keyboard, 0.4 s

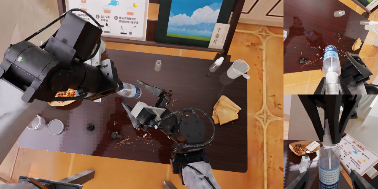R -22 573 145, -77 3 63, 58 -39 72, 72. L -65 520 152, 45 89 9, 87 -46 17, 20. Camera 760, 0 97 25, 100 0 0

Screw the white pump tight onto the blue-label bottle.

R> a10 f5 w7 L> x6
